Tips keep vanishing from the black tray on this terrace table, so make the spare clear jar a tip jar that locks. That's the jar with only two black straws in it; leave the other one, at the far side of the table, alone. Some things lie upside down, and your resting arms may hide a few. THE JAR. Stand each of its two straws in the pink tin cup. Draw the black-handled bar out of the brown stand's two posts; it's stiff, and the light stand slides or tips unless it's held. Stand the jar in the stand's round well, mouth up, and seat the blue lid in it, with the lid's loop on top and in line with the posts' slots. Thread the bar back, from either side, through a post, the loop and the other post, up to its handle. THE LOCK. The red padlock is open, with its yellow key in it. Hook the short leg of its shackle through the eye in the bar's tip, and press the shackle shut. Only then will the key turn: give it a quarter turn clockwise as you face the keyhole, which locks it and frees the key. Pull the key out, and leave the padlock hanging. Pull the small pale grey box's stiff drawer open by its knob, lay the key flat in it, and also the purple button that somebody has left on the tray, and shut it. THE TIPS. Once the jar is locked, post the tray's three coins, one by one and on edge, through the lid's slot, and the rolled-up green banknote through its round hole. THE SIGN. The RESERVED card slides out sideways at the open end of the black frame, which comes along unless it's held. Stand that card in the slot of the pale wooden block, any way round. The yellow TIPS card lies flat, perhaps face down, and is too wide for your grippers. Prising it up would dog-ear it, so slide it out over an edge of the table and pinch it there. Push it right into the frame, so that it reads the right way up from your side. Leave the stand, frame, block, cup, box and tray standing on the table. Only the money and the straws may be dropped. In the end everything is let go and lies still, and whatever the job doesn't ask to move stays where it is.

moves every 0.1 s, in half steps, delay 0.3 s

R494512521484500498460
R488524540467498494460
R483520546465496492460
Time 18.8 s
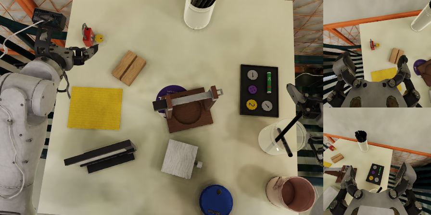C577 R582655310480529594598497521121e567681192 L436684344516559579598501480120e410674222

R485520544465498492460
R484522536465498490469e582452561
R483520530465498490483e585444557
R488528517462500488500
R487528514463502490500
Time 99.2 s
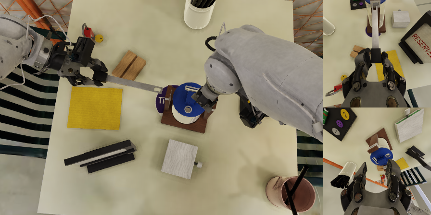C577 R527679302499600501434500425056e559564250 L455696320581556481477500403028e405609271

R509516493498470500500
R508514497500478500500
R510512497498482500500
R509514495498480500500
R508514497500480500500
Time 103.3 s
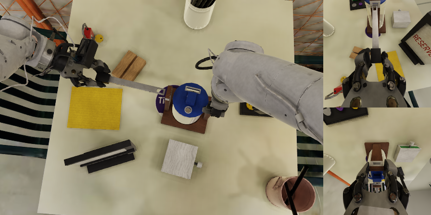C577 R532694301501600500477500403039e557571256 L458696319580556481476501403028e407608272

L516498496
L519498494
L519498494
R496500500 L517498494
R496500500 L514498496
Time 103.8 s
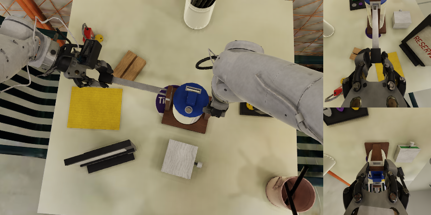C577 R533694301501600500477500403039e557571255 L459697319580557481477501403028e407607272

L504500498
L504500498
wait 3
L520500496
L537500492
L545498489
L543498489
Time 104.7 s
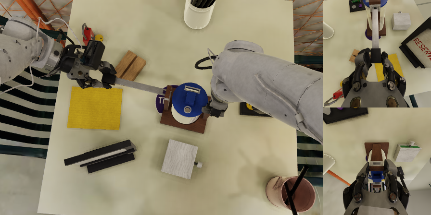C577 R532694301500600500477500403039e557571255 L462697318580556481476501403028e408606272

L539496489
L533496490
L529496493
L529498493
L543498491
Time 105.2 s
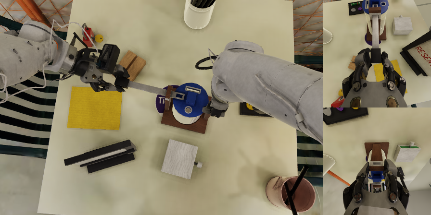C577 R532694301501600500477500403039e557571255 L471697316580556481476501403028e410604273

L555498488
L560496483
L560496483
L537496490
L525496493
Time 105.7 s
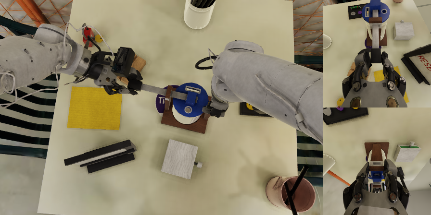C577 R532694301501600500477500403039e557571255 L480697314580556481477501403028e413603274

L526498495
L533496492
L531496492
L521498494
L521498494
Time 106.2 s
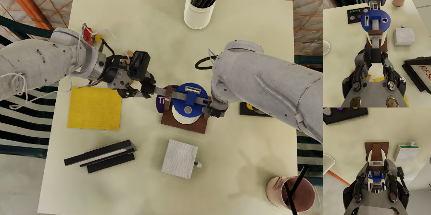C577 R532694301500600500477500403039e557571255 L489697312580556481476501403028e417602274

L519498494
L521498494
L519498494
L515498494
L513498494
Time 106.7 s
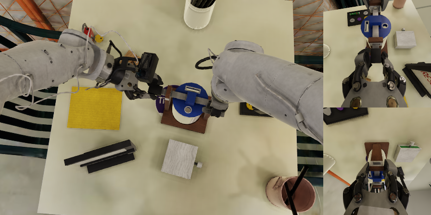C577 R532694301500600500477500403039e557571255 L495697311580556481476501403028e419602275

L517498494
L516498496
L510498497
L508498497
L508498497
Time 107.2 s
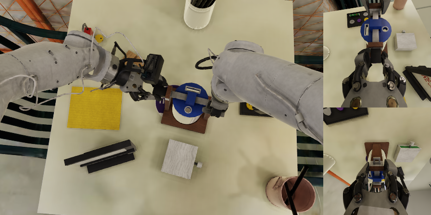C577 R532694301501600500477500403039e557571255 L498697310580556481476501403028e421602275

L508498497
L508498497
L508498497
L508498497
L508498497
L508498497
L508498497
L508498497
L508498497
L508498497
L508498497500502498520
L508498497500502498520
L508498497498502498517
R504500500 L502502498500500500505
R506500499
R506500501
R506502501
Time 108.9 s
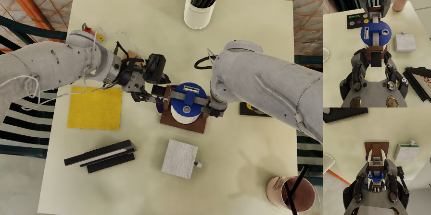C577 R531694301500600500477500403039e557571255 L499696310581556480476501403046e421602275

R506502501 L475484507
R506500501 L453470513
R506500501 L437466515500500504500
R506502501 L433470512501500508500
R506502501e480494498 L439474509501500508500
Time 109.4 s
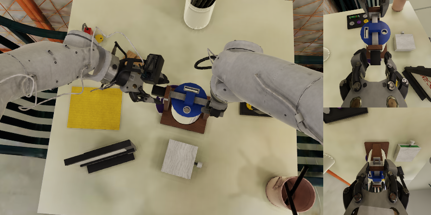C577 R531694301500600500477500403039e557571256 L498695309581555480475501403047e421601275

R504500496500512498490e477490497 L436478505503500508500
R503500490500522498490 L430480502503502510500
R505500487500524498490 L428480502501500512500
R503500488500524498490 L430478502501500510500
R501500488500524498490 L428482500501500510500
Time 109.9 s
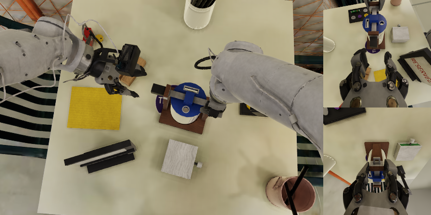C577 R531694300499600500472499404039e555570255 L481688312577561481475501403047e412592272

R499498488500524498490 L428482500503498510500
R498498486500524498490 L427482498503500512500
R497500488500524498490 L427480496503500512500
R497500488500524498490 L429480498501498510500
R494500487500528498490 L457488497501498506500
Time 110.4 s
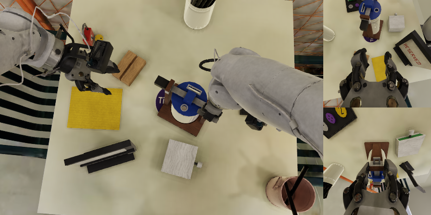C577 R530695298499600500453499412039e555569254 L465683312572567482475501403047e405585268

R492498485500534498490 L486498500
R488498485500536498490
R486498485500536498490
R484500488500536498490 Le521492506
R484500488500536498490 Le525492507
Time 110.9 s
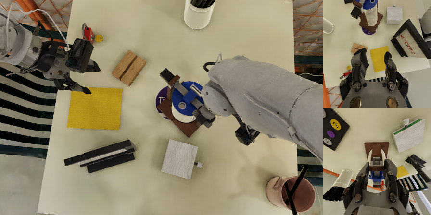C577 R528695294500600500431499428039e554568254 L452680312568572483475501403047e400580264

R485500490500536500490e510506503 L496500498
R483500490498534500490e513508505
R481500492498536500490
R479500494500536500490
R481502496500536500490 Le519496506
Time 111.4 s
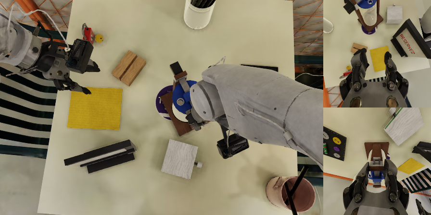C577 R523694292500600500411501455039e554568254 L452680312567572483475501403047e403579265

R479502496500536500490 Le521496506
R480500500500536500490 L498502500
R480500502500536498490 L498502500
R480500504500536500490
R478502505500536500490e505516509
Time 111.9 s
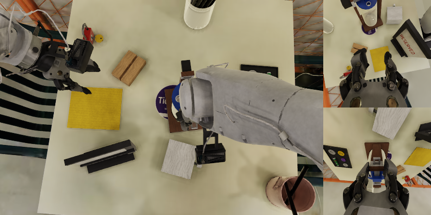C577 R517694290500600500400500491039e555570255 L452680312568572483475501403047e406578266

R479502506500538500490 Le517498504
R479500508500538500490 Le519496506
R481500510500536500490
R481502510500534500490
R481502510500536500490e462496500
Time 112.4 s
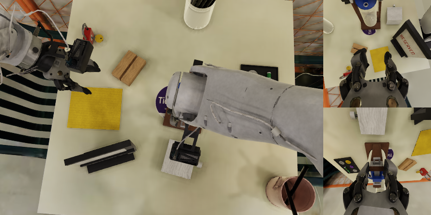C577 R512694291500600500403500525039e555573257 L452680312568572483475501403047e407578266

R481500512500536498490e455494497
R488500516500536496490
R488500519502536498490 Le515498504
R488502521502536498490 Le517498504
R488502519500536498490
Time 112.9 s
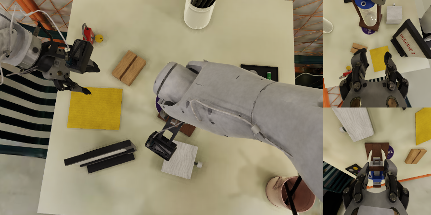C577 R506694293499600499417500556039e549574258 L452680312567572483475501403047e408578266

R491502523500536500490
R493502523500536500490
R497502523502534498490
R498502518502528498490
R498502516500522498490e501514508
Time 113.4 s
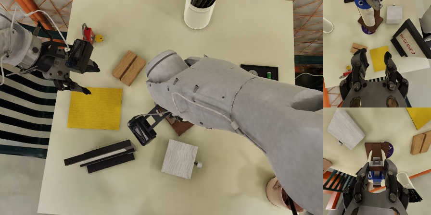C577 R502694297499600499441500581039e542575258 L452680312567572483475501403047e410577267

R498502518500522498490e509518511 Le514498502
R496502517500524500490 Le517498504
R496502517500522502490
R501502512500514500490
R505502506500506498490
